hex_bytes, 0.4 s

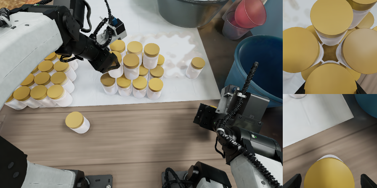R 259 477 166, 21 82 54, 93 -1 -36, 83. L -92 385 330, 44 83 35, 62 0 -79, 54. Camera 550, 2 89 46, 100 -2 0

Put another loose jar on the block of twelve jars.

8088057FB7FA80C80E8C37FE7FA80E8008008003C6
